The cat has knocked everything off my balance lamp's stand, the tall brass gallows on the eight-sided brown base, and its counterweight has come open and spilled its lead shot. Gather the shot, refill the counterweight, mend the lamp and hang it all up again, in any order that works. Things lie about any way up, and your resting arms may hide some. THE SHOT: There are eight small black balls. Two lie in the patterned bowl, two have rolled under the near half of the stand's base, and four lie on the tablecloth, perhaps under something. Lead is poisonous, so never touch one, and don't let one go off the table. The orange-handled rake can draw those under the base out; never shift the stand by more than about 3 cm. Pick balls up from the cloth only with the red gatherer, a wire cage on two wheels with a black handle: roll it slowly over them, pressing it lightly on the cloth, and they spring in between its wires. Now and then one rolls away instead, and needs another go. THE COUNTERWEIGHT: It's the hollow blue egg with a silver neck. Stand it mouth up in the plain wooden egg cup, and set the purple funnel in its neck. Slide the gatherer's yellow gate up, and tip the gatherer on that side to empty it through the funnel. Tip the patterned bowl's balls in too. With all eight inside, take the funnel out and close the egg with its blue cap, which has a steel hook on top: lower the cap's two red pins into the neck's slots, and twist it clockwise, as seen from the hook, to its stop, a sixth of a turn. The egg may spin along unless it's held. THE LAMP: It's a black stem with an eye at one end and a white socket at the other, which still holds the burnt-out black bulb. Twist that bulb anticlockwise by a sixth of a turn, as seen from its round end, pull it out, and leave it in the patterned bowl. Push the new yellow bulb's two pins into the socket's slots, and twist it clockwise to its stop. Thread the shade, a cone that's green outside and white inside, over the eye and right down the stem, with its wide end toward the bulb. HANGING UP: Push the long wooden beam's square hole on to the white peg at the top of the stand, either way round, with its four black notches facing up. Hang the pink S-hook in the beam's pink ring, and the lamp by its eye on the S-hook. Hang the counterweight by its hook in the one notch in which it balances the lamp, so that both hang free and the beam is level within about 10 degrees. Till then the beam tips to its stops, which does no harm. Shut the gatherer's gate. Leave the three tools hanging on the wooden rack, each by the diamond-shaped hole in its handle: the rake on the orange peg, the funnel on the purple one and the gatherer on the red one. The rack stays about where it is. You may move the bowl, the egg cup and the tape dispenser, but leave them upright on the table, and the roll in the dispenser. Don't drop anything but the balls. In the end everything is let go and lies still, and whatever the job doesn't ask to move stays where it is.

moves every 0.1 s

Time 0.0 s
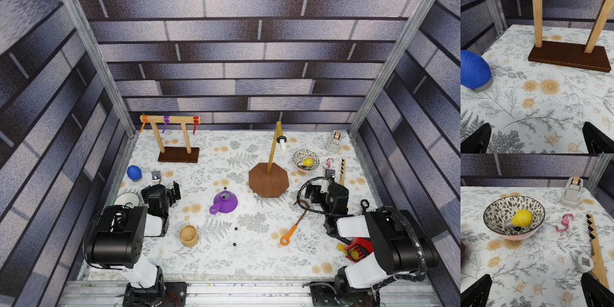C550 R592704375511540591599495490095 L429706377479540589598505521094

L507503490493503501500
L515506479487506502500
L521499473484509502500
L526495470483511502500
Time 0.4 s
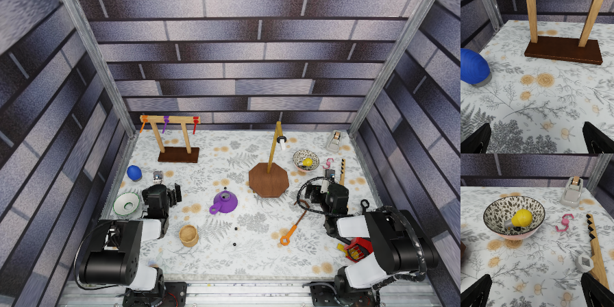C550 R592704375511540591599495490095 L432704372482546587598507517094

L527497467480511502500
L528498465479511502500
L527496464479511502500
L526495461479511502500
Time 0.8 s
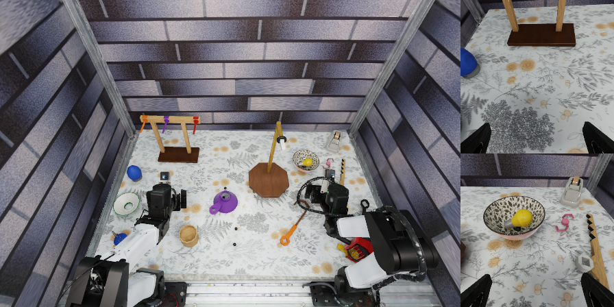C550 R592704375511540591599495490095 L441699363491558581599510504094

L524493456478511501500
L523491453478511501500
L521488448477512502500
L520488443476512502500
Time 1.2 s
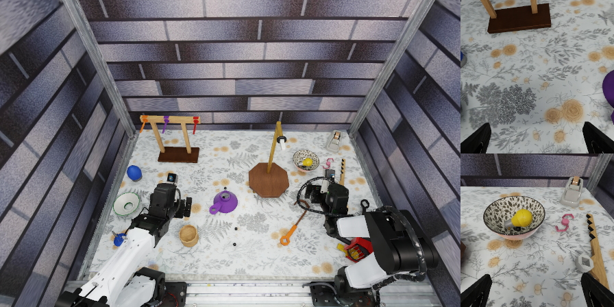C550 R592704375511540591599495490095 L449693352500570571599511489094

L517489438474513502500
L515489433473514503500
L513492431471517504500
L512495430470519505500
